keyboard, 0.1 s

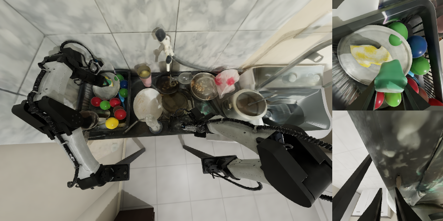R 241 643 41, 21 97 -8, 16 5 99, 25. L -395 561 341, 17 96 22, 95 -10 -29, 46. Camera 666, 3 96 27, 100 -3 0

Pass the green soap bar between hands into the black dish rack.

R> r1 w1 x1 L> s1 x45
